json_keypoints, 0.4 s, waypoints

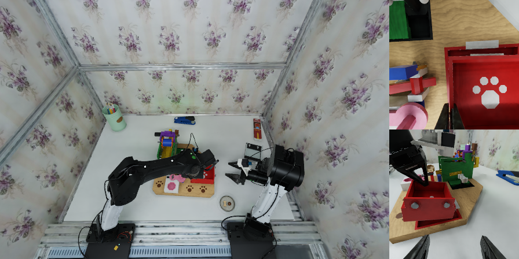R 276 -245 76, 36 92 -13, 93 -36 -1, 61. L 256 -53 76, 31 1 -95, -9 -99 -4, 4. Camera -127 -60 887, 64 -1 -77, -1 -100 0
{"right": {"points": [233.5, -355.7, 92.0, 238.6, -230.2, 76.2, 313.8, -259.2, 75.8]}, "left": {"points": [218.4, -54.8, 190.4, 254.5, -65.3, 75.8, 256.7, -41.5, 76.8]}}

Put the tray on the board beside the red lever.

{"right": {"points": [233.0, -355.6, 94.5, 238.8, -230.1, 79.7, 313.5, -259.3, 79.0]}, "left": {"points": [219.8, -52.6, 184.6, 256.3, -59.2, 70.0, 258.0, -39.3, 71.2]}}
